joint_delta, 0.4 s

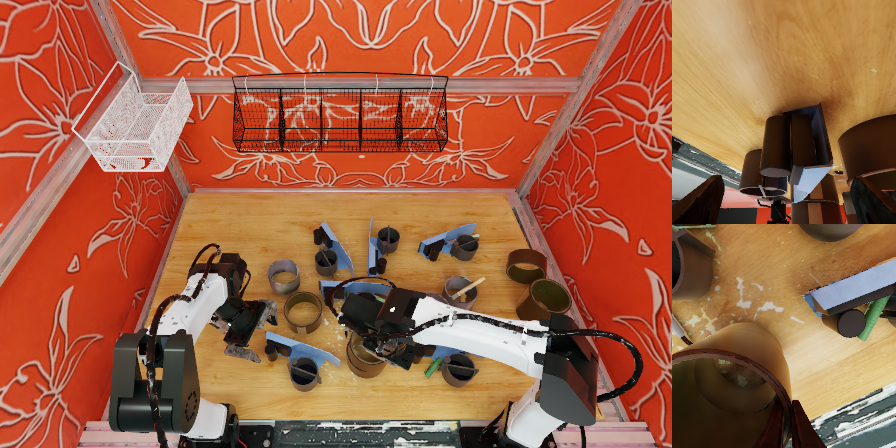R joints 62 97 76 -70 10 92, 163 -52 100, 14 -9 -99, -49 -87 1, 7. L joints -2 84 53 -66 22 -72, 201 235 72, -13 -38 -91, 95 -31 -1, 91. Camera -126 68 894, 64 0 -77, 0 -100 0

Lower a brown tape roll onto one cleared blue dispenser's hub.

R521502606417500520493 L476512452584505472501
